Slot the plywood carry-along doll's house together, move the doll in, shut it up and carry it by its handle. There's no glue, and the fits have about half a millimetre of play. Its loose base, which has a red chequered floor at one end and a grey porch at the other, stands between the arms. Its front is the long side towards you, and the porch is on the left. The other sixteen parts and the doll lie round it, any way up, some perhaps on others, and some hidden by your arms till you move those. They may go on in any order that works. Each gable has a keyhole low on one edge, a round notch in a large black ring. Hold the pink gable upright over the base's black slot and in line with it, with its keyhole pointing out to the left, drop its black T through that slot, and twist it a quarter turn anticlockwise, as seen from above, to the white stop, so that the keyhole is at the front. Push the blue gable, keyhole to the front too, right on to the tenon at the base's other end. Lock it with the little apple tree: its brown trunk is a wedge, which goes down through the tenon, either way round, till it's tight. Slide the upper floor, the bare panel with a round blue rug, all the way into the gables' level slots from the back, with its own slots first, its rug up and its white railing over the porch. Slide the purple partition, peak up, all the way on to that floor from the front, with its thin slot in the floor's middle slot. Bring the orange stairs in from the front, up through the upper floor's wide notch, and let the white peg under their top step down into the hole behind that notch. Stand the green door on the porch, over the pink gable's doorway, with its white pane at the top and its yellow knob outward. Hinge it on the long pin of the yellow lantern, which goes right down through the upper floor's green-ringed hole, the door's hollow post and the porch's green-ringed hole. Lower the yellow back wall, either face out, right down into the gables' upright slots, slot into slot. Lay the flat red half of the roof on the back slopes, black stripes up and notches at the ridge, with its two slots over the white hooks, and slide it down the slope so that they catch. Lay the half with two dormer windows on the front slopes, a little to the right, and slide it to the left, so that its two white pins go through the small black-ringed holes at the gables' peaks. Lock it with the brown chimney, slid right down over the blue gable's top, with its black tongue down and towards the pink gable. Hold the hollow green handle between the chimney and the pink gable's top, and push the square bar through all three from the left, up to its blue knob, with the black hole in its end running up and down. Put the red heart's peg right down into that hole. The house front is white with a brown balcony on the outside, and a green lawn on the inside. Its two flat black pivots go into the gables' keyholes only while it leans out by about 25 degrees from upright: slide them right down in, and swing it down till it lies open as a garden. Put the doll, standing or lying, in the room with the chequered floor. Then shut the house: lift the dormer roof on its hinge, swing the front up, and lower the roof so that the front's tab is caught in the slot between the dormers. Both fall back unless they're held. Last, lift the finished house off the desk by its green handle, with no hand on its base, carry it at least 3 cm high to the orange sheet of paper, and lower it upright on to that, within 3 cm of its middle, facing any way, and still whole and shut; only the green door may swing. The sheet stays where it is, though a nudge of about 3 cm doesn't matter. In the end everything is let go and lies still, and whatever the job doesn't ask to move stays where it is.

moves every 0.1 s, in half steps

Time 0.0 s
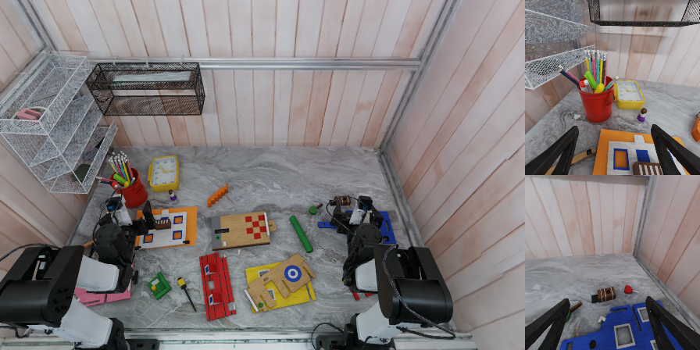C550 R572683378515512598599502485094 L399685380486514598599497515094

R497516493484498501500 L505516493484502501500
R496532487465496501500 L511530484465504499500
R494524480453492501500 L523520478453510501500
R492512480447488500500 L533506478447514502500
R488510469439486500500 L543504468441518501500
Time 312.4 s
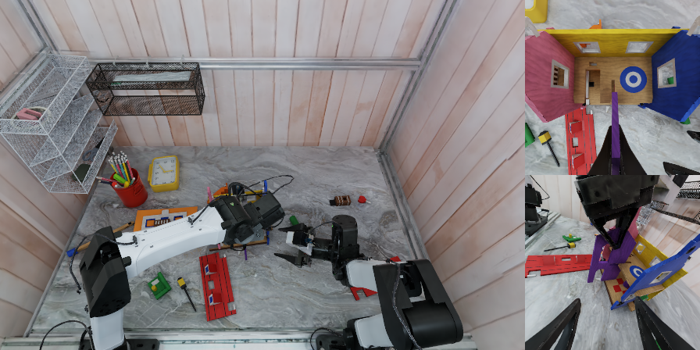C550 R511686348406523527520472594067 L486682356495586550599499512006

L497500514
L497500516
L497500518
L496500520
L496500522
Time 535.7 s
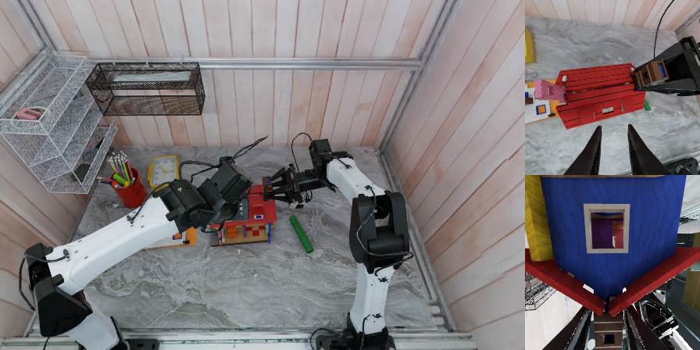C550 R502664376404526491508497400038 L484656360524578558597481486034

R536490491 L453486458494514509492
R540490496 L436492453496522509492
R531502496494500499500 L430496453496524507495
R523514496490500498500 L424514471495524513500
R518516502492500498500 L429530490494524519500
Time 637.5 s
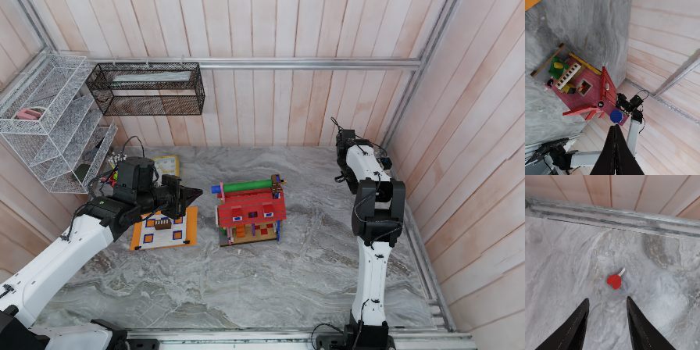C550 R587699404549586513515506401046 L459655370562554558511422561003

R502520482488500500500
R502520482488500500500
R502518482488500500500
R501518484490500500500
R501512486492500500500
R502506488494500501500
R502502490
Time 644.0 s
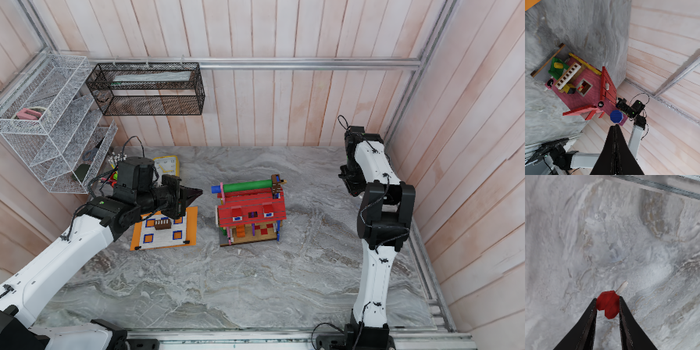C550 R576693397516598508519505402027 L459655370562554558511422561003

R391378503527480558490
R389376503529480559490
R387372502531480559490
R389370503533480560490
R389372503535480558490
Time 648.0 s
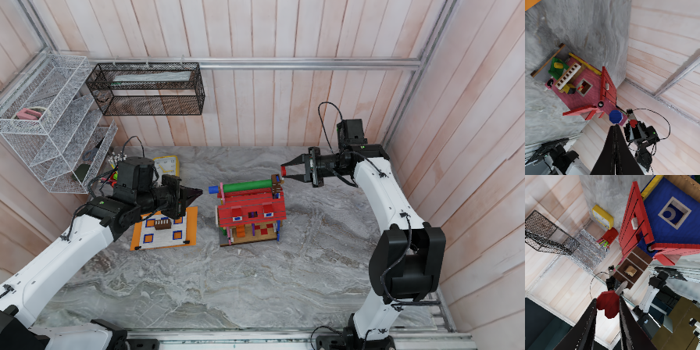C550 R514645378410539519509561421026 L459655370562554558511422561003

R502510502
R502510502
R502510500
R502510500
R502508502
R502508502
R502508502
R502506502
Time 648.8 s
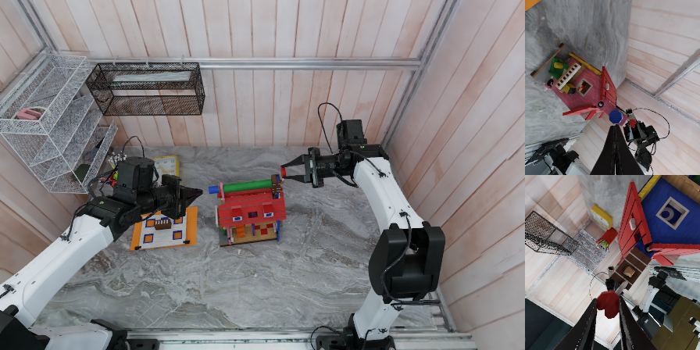C550 R514646378410539518510560421026 L459655370562554558511422561003

R502504502
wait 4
R501502504504502499490
R501500506511504496490
R501500506511504496490
R502502502511504496490
R501496496509502498490
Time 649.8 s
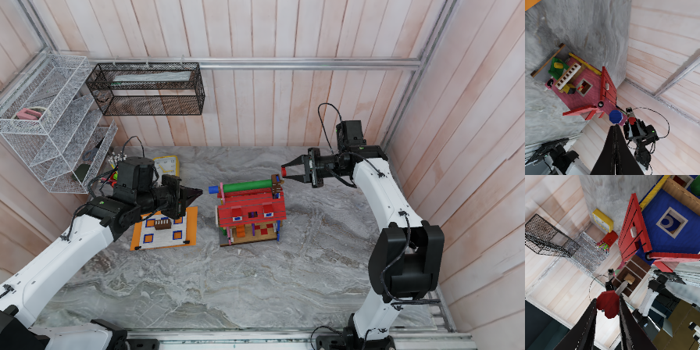C550 R514647380411540520510562422026 L459655370562554558511422561003

R499492494506502499490
R500490492
R500490492
R500490492
R499490496
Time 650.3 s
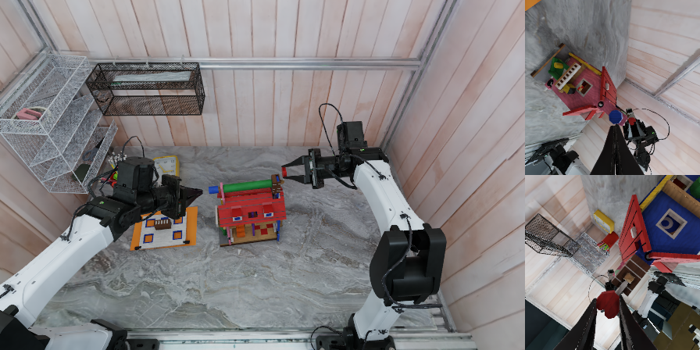C550 R515647379411540522510563423026 L459655370562554558511422561003

R498494498
hold
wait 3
R496500499
R495498497
R496502499
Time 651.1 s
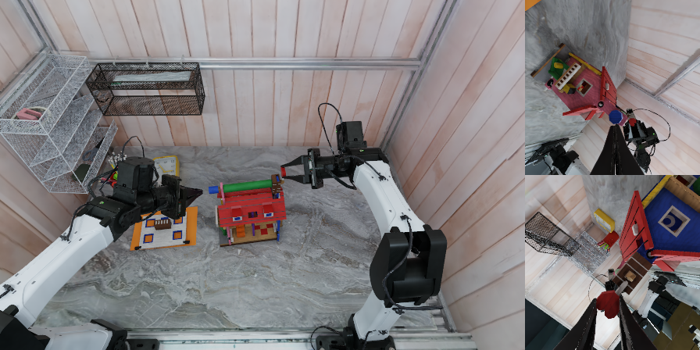C550 R514647379411540522510564423026 L459655370562554558511422561003

R498506500502500500490
R500510500
R502512500
R502512500
R500518500
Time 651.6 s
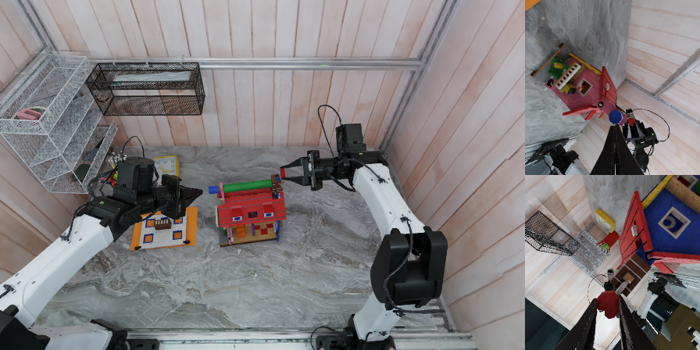C550 R514647378411539523509565425026 L459655370562554558511422561003

R502516500
R502516502
R502516502494500499490
R502516502494500499490
R502516502494500499490
R502516502494500499490
R502516502494500499490
R502516502494500499490
R502516502494500499490
R500516502494500499490
R502514502494500499490
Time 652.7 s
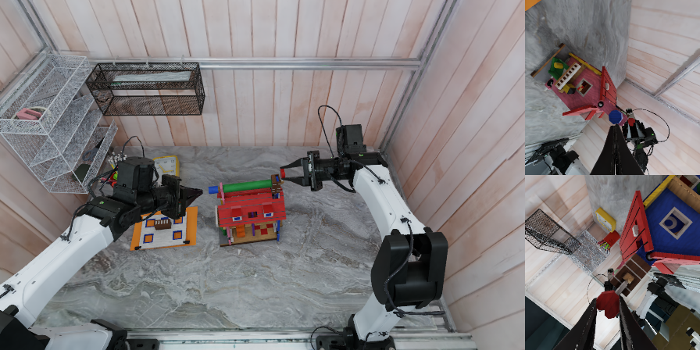C550 R514647378410538523509566426027 L459655370562554558511422561003

R502514502494500499490
R502514502495502497490
R500514500495502497490
R500512500495502497490
R500512500495502497490
R500512500
R500510502
R500510502
R500510502
R500510502
R500510502
R500510502
R500510502
R500510502
R500506500
R502502500
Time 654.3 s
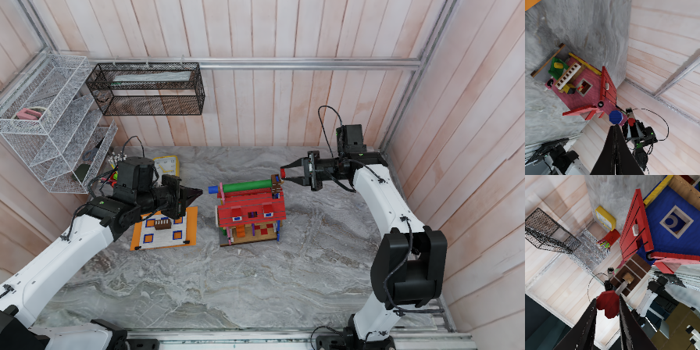C550 R514648378410537522509566425027 L459655370562554558511422561003

R504502499
R504502499
R506502501
R508502502
R505502503
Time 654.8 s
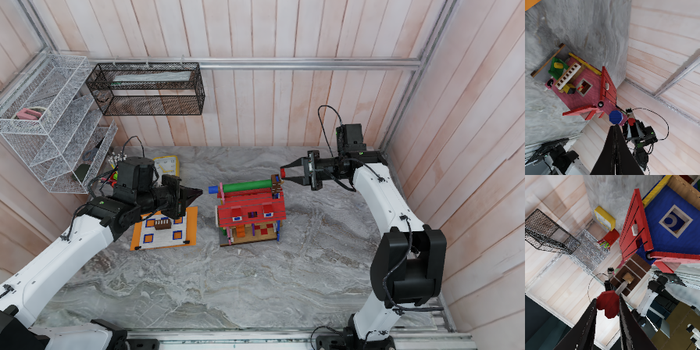C550 R514647379410538521509565424027 L459655370562554558511422561003

R505502505
R503502505
R502502502
R500502500
hold
R503504496
R505504495
R504504499
R504504501501502496490
R504508501
R504512501
R504510501
R504512499
R504512499
R504512499
R504512499
R504512499
R504512499
R504512499
R504512499
R504512499
R504512499
R504512499
R504512499
R504506499500502498490
R505502497498502500490
R504498499
R504494499500502502490
R506488501
R506484501
R506484501
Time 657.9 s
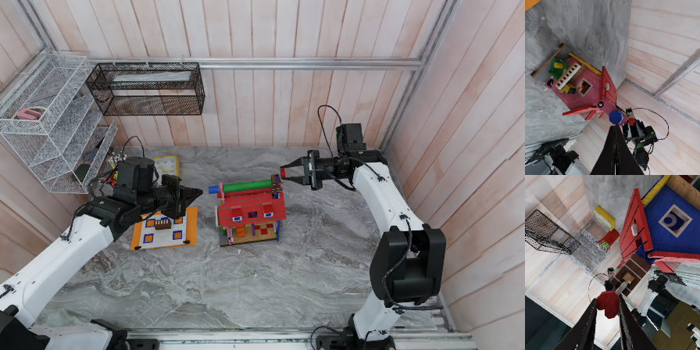C550 R514647379410538521509564424027 L459655370562554558511422561003

R506484501
R506484501
R506484501
R506484501
R506484501
R504484501
R502486500
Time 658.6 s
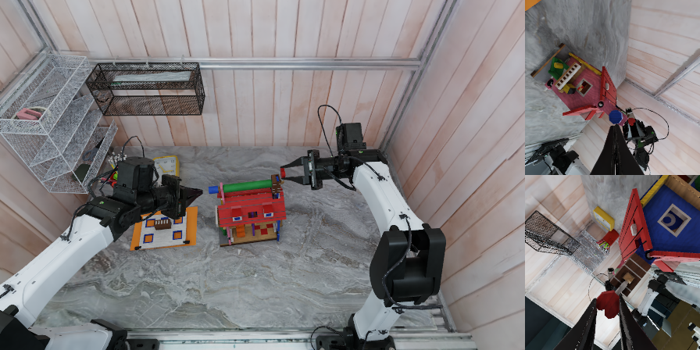C550 R514647379410538521509563423026 L459655370562554558511422561003

R500488498
R500488498
R500488498
R500488498
R500488498
R500488500
R500490500
R500490500
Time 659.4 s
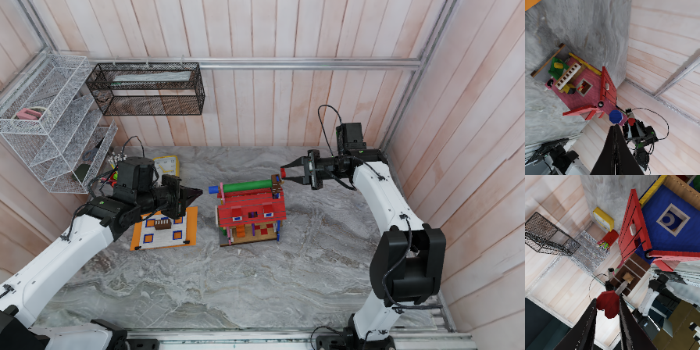C550 R514647379410539521509562422027 L459655370562554558511422561003

R500490500
R498490500
R498490500
R498486500
R498484500
R498482500
R498484500
R498492500
R498500500504498503490
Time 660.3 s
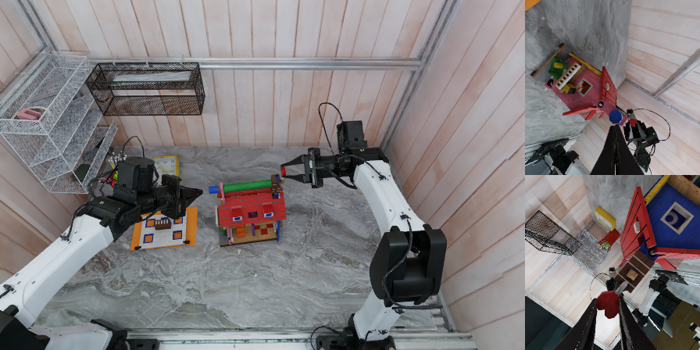C550 R514646379410538521509563423027 L459655370562554558511422561003

R498506500
R498510500
R498514498
R498518498
R498512498
R498506498
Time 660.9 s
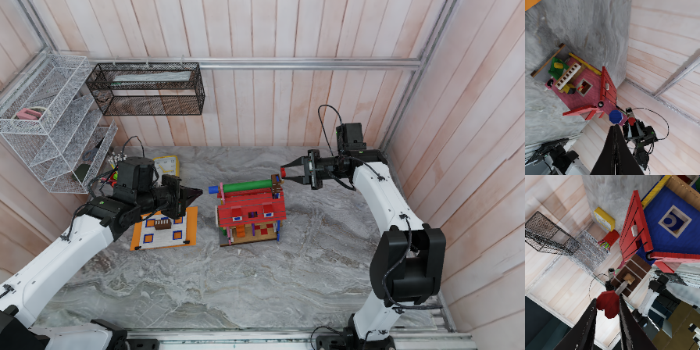C550 R514648379410538521509564423027 L459655370562554558511422561003

R498506498
R499506496
R499506496
R499506496
R499506496
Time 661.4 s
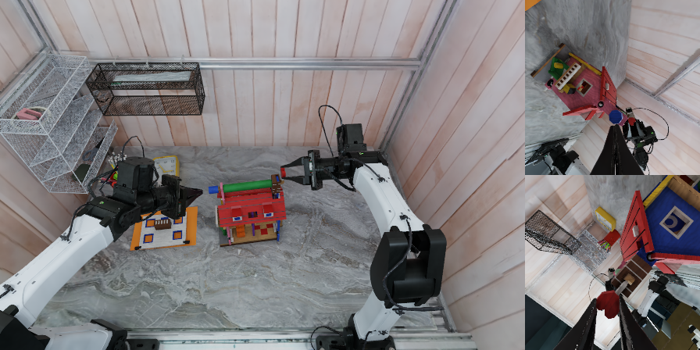C550 R514648379410537522508565424027 L459655370562554558511422561003

R498506498
R498506498
R498504498
R498504498
R498506498
R498504498
R500504498
R500504498
R500504498
R500500498496500499490
R501496496
R501496496
R501496496
R501496494
R502496492
R503496495
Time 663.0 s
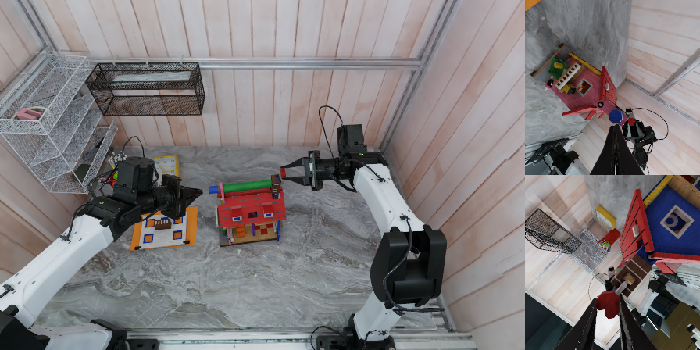C550 R514648379409536522508565425027 L459655370562554558511422561003

R505496495
R504496499
R504496499
R502496502
R499496504
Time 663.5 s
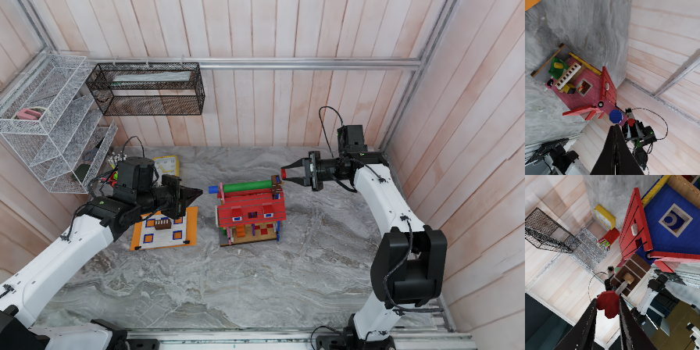C550 R514647378409536521508565424026 L459655370562554558511422561003

R497496505
R497496505
R497496505
R497496505
R497496504
R496496501
R498498500
R500498500
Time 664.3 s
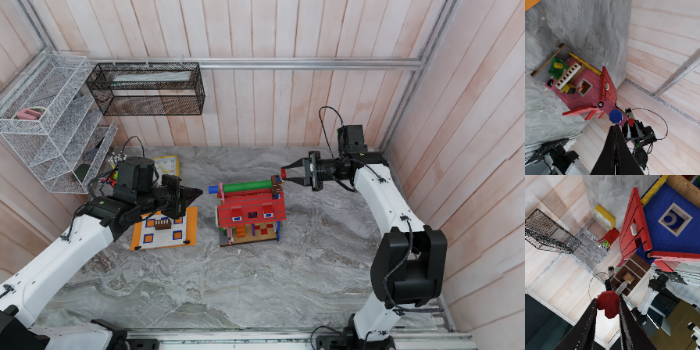C550 R514647378409536521508564424026 L459655370562554558511422561003

R502498500
hold
R502496502
R501496504
R501500504
R501506504
R501504504
R501504504
R502504502
R502504502
R502504502
R502504502
R502504502
R502504502
R502504502
R502504502
R502504502
R502504502
hold
R500500500
R500496500496502499490
R500492502498502498490
R498488502
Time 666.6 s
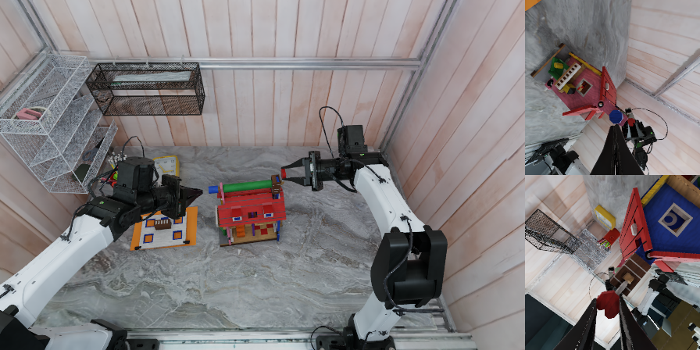C550 R514648378409536521508564424026 L459655370562554558511422561003

R498488502
R498488500
R496488499
R496488499
R496488499
R496488499
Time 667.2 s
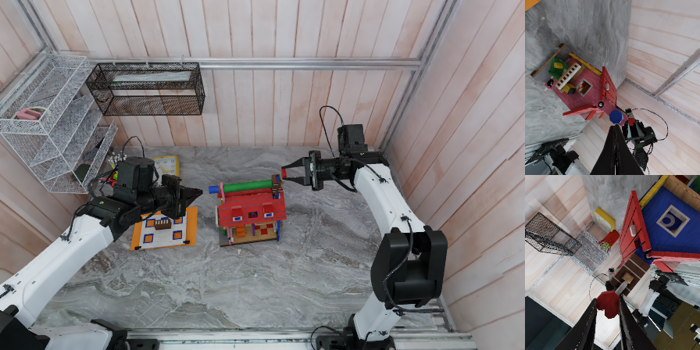C550 R514648378410538522508563423026 L459655370562554558511422561003

R496488499
R496490499
R496490499
R496488501504498503490
R498490502
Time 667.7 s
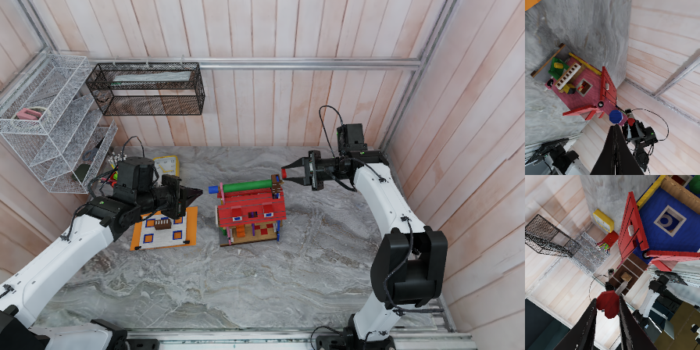C550 R514648378411539522508562422027 L459655370562554558511422561003

R498490502504498503490
R498492502504498503490
R498492502
R500494502
R500494502
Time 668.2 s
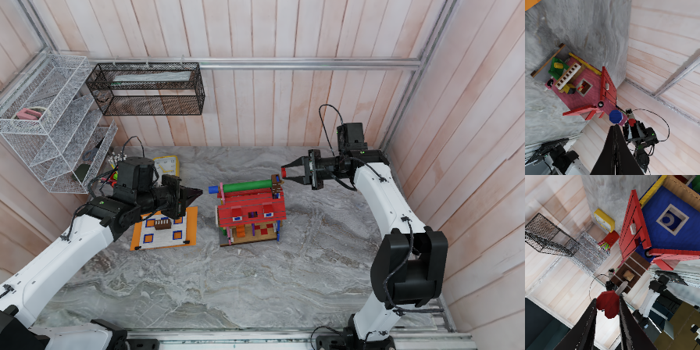C550 R514647378411539522508563423027 L459655370562554558511422561003

hold
hold
hold
hold
hold
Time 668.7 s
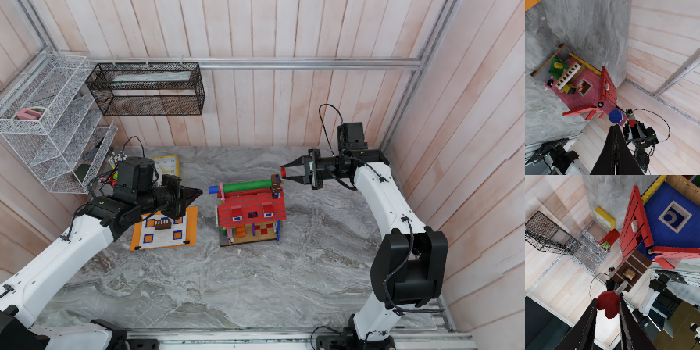C550 R514646378410538522508563423027 L459655370562554558511422561003

hold
hold
R499502504
R497502504
R499502504
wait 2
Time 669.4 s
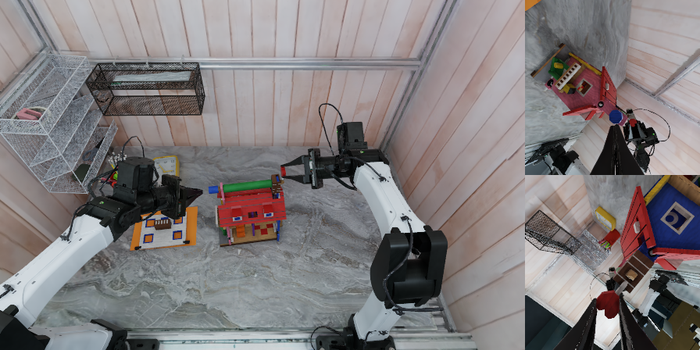C550 R514646379410538522508564424027 L459655370562554558511422561003

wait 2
R500506500
R500508502502500500490
R500512500
R498516500
R499522496
R499522494
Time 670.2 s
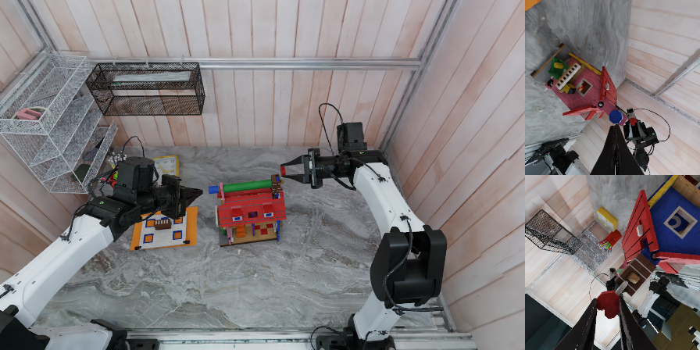C550 R514647380410537523508566425027 L459655370561554558511422561003

R500524492
R500524492494500501490
R500520492494500501490
R500518492494500499490
R500516490492500498490
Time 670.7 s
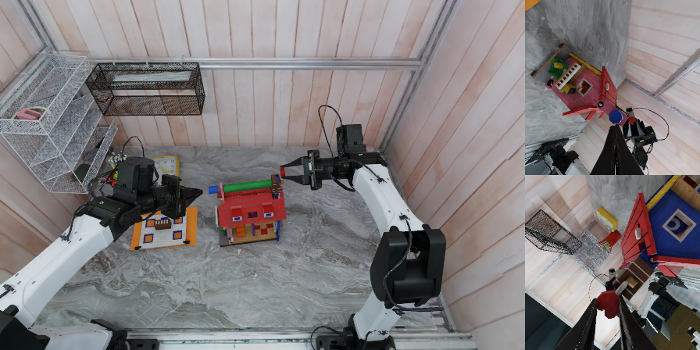C550 R514648380410537523508566426027 L459655370561554558511422561003

R500516490492500498490
R500516490492500498490
R500516490492500498490
R500516490492500498490
R500514492494500499490
R502510492
R501506494
R501502496
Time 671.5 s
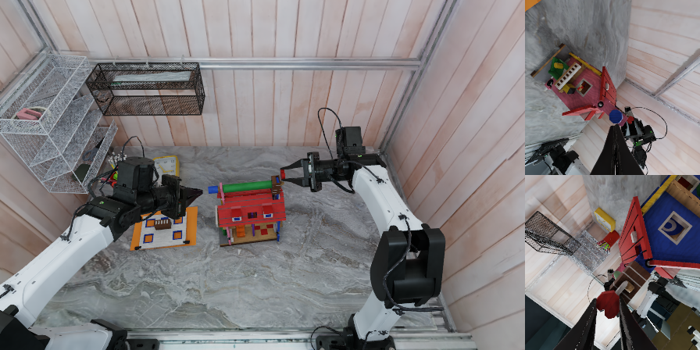C550 R514650379410537522508565424027 L459655370561554558511422561003

R501502496
hold
hold
hold
hold
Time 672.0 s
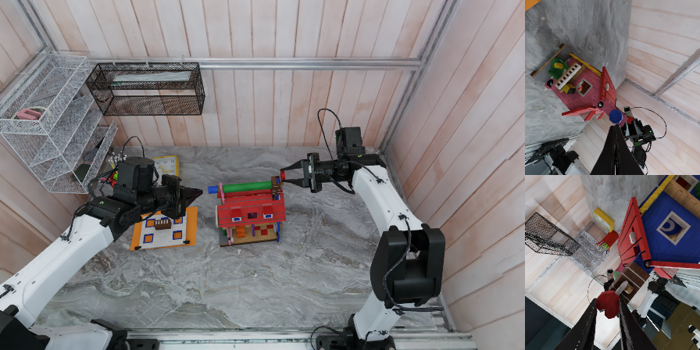C550 R514650379410538522508564424027 L459655370561554558511422561003

hold
R500500500
R500504500
R500506502
R500508502
R499506504
R499506504
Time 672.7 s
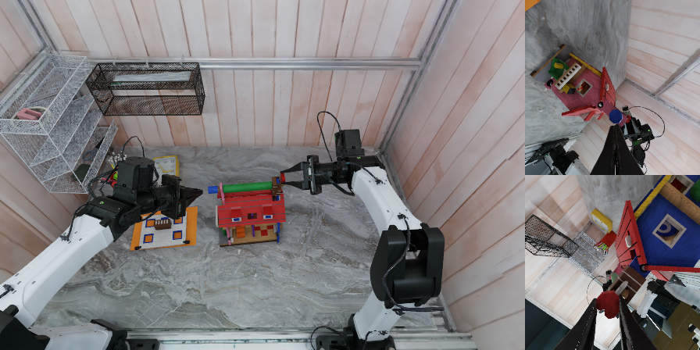C550 R514652378410538521509563423027 L459655370561554558511422561003

R499506504
R499510504
R501508504
R501508504
R501508504
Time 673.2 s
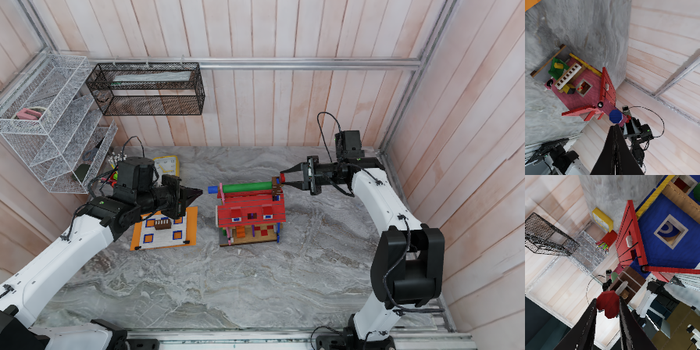C550 R514652378410537521508564424027 L459655370561554558511422561003

R501510504
R501508504
R501508504
R501508504
R501508504
R501508504
